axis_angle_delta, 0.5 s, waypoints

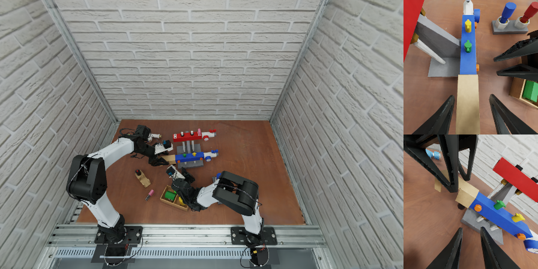R 284 44 76, 90 29 -33, 43 -78 46, 29. L 344 124 109, 9 -65 -75, -99 -15 1, 58. Camera -140 -73 889, 64 1 -77, 1 -100 0

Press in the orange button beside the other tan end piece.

right position: 0.0 0.6 0.5; rotation: -0.62 -0.32 0.72 1.1; gripper: 2.9
left position: 0.5 0.0 0.2; rotation: -0.25 -0.92 0.29 1.0; gripper: 5.9
